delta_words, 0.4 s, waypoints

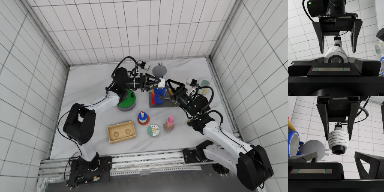R 113 638 435, -64 -14 75, -5 -97 -22, 82. L 58 633 445, 100 -5 -2, 5 97 25, 50. Camera 933, -2 86 50, 100 2 0

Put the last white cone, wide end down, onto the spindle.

R left 15 up 5 away 3 tipaway 2 close 1 L close 7
